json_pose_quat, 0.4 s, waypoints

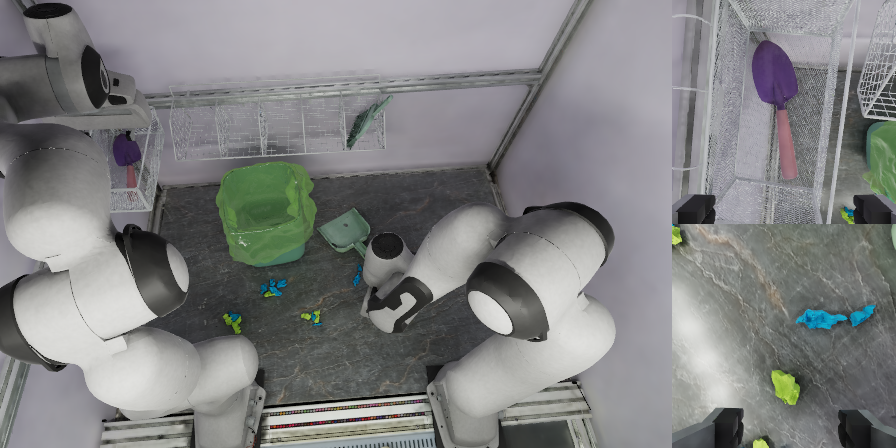R 260 -92 73, 2 0 -100, 93 -37 2, 53. L 485 514 462, -7 13 -99, 15 -98 -14, 75. Camera -122 32 1146, 48 -1 -88, -3 -100 0
{"right": {"position": [0.260, -0.092, 0.073], "rotation": [0.007, 0.827, 0.562, 0.007], "gripper": 0.053}, "left": {"position": [0.485, 0.514, 0.462], "rotation": [0.067, -0.994, -0.079, 0.030], "gripper": 0.075}}

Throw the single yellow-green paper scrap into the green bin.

{"right": {"position": [0.258, -0.090, 0.017], "rotation": [0.000, 0.829, 0.559, -0.002], "gripper": 0.055}, "left": {"gripper": 0.078}}
